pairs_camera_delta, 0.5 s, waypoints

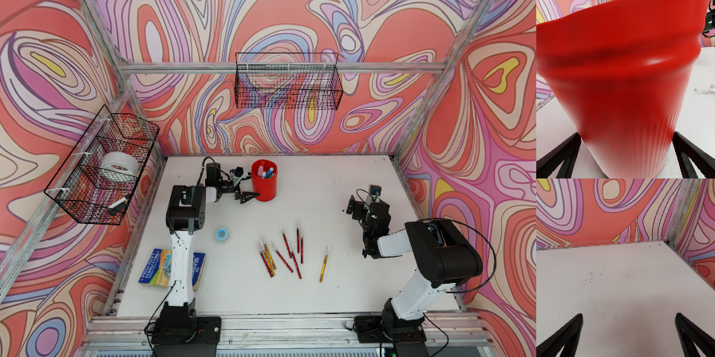R 374 81 943, 19 -54 82, 98 13 -14, 93. L -57 29 1044, 98 -5 20, 16 80 -58, 93. Camera 881, 0 -63 -77

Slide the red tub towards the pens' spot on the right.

L: position x=+136 y=+30 z=-8 rotation rx=-4.2 ry=+8.4 rz=+10.8
